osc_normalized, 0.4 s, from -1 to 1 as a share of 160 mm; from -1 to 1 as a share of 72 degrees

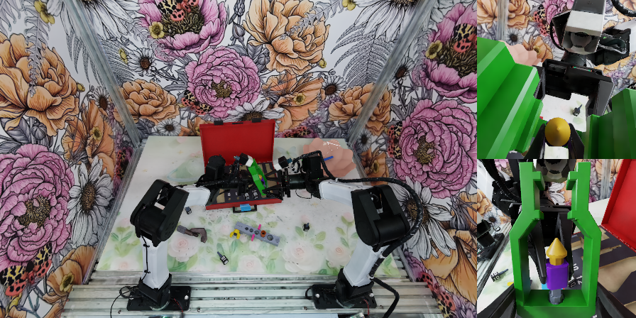R 353 -64 159, 6 97 -22, 97 -11 -23, 76. L 357 -37 171, 8 -99 -13, -93 -12 34, 21. Camera -137 54 881, 65 -1 -76, -1 -100 1

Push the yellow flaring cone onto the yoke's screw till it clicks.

[0.000, 0.002, -0.003, -0.003, 0.004, -0.002, 0.25, -0.006, -0.006, -0.022, -0.002, 0.002, 0.000, 1.00]
